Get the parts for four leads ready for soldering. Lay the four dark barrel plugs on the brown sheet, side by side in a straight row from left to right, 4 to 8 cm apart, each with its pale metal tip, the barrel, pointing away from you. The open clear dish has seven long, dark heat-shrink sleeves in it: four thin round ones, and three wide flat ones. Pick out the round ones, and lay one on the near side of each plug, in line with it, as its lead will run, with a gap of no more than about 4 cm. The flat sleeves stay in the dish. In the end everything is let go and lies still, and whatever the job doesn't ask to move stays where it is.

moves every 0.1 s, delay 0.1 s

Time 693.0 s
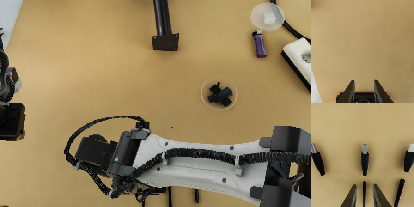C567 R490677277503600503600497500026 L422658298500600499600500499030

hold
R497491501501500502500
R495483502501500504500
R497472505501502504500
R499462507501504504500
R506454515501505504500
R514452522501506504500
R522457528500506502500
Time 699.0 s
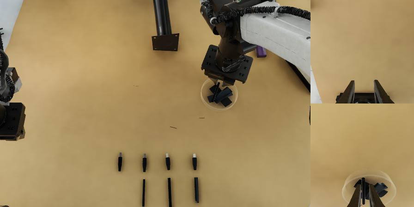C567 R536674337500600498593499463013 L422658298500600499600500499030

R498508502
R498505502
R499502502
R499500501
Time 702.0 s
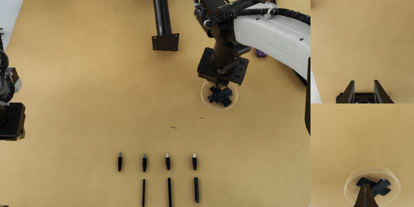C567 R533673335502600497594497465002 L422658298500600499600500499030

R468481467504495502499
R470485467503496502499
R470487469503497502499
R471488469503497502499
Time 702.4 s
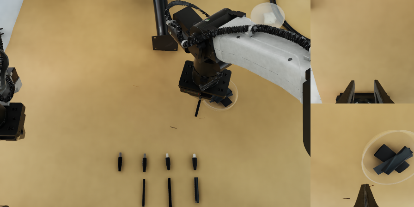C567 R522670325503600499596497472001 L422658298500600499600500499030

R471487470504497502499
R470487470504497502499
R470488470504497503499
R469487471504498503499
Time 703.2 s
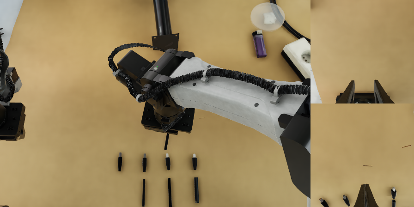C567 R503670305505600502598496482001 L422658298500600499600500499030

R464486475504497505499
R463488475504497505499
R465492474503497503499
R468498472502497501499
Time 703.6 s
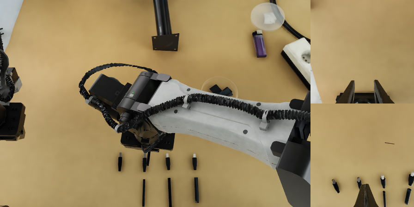C567 R492667296501600506599500488001 L422658298500600499600500499030

R469502471501497500499
R470503471501497500499
R470502472
R479500480501499501499
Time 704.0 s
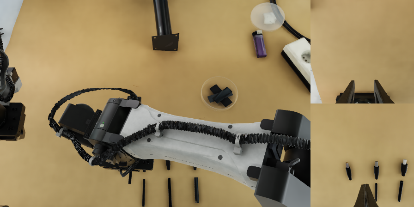C567 R482668286501600507600499493001 L422658298500600499600500499030

R482501483501499501499
R485501485
R483502485501498501499
R484502485
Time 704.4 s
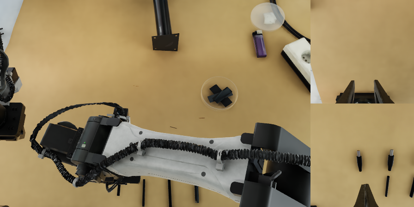C567 R477669281501600508600500495001 L422658298500600499600500499030

R491505490
R495506496500499500499
R498508499
R498510499501498500499
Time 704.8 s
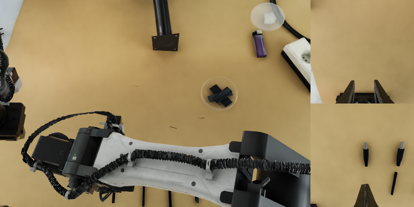C567 R475671278501600508600499496001 L422658298500600499600500499030

R498511500
R498512500
R498513499500497501499
R498512499500497501499
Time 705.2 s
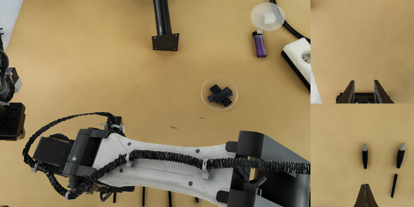C567 R475672278502600508600498496001 L422658298500600499600500499030

R497509499500497502499
R497507499500497502499
R496506499500497502499
R496506499500497502499
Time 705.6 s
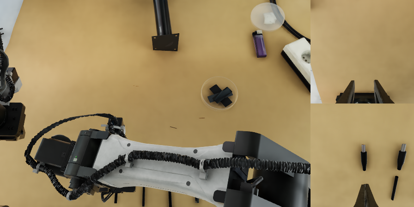C567 R475673278503600508600497497001 L422658298500600499600500499030

R497505499
R498503499
R498501499
R498500499
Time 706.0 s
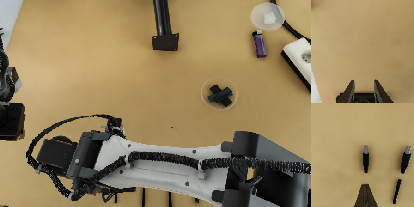C567 R475675278501600509600499499001 L422658298500600499600500499030

hold
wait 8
R502503498500501499499
R505507498499501498499
R505507498
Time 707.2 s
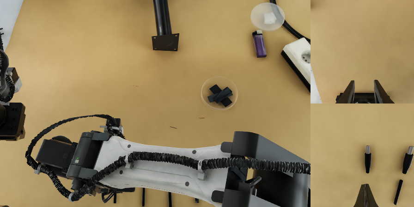C567 R474675278501600509600499499001 L422658298500600499600500499030

R504507499
R501504500
R500503500
R500502500500501500514
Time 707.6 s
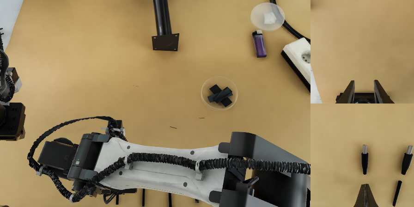C567 R476676278503600508600497499001 L422658298500600499600500499030

R500502500500501500512
R500502500500501500509
hold
hold
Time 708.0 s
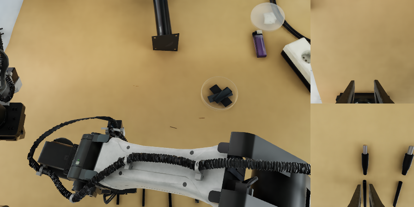C567 R475676278503600508600497499012 L422658298500600499600500499030

hold
R500500500500501500514
R500500500500501500514
R500500500500500500508
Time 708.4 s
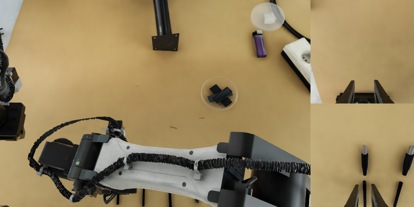C567 R475677278503600508600497499022 L422658298500600499600500499030

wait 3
R498492501500500501500
R497485501501500503500
R498473501501500503500
R499461502501500503500
R508453504
R516446506501500503500
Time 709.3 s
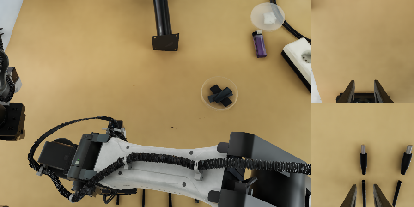C567 R476675278503600508600497498026 L422658298500600499600500499030

R527447508
R534454508
R534468508
R531475507
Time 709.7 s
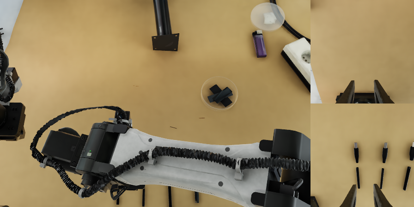C567 R481664279500600509600501497026 L422658298500600499600500499030

R526478505
R524477504
R521476505
R519476505
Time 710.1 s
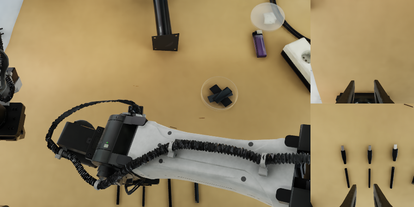C567 R487662281501600509600499497026 L422658298500600499600500499030

R516480503
R518479503
R520477503
R518477503
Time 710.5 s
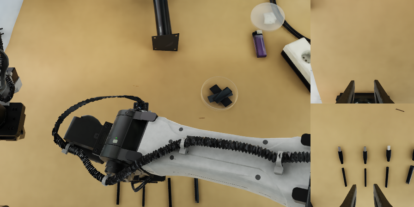C567 R489661281501600509600499497026 L422658298500600499600500499030

R514479503
R511483501
R510485501
R510485501
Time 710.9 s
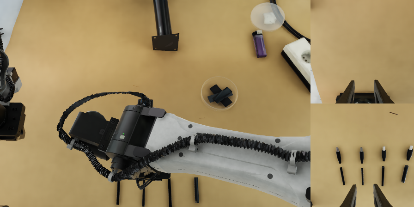C567 R491659282501600509600499497026 L422658298500600499600500499030

R509485501
R508486501
R505491500
R503497500
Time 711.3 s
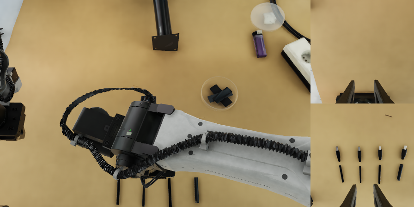C567 R493655282500600509600500498026 L422658298500600499600500499030

hold
hold
hold
hold
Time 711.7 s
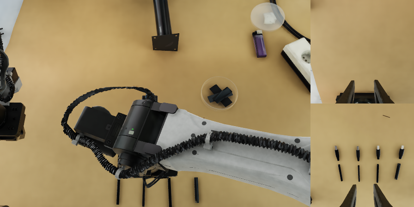C567 R494655282501600509600500499026 L422658298500600499600500499030

hold
hold
hold
hold
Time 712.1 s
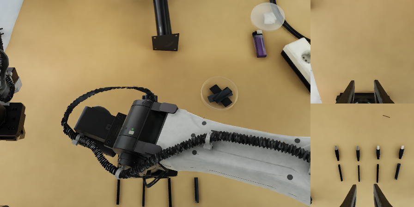C567 R494655282501600509600500499026 L422658298500600499600500499030

hold
hold
hold
hold
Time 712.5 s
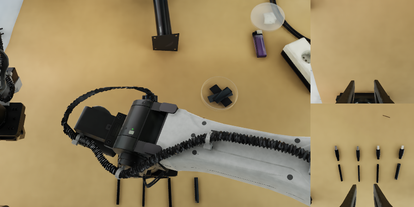C567 R494655282501600509600500499026 L422658298500600499600500499030

hold
hold
hold
hold
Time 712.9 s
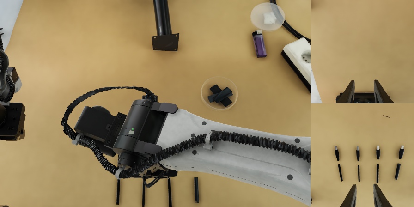C567 R494655282501600509600500499026 L422658298500600499600500499030

done
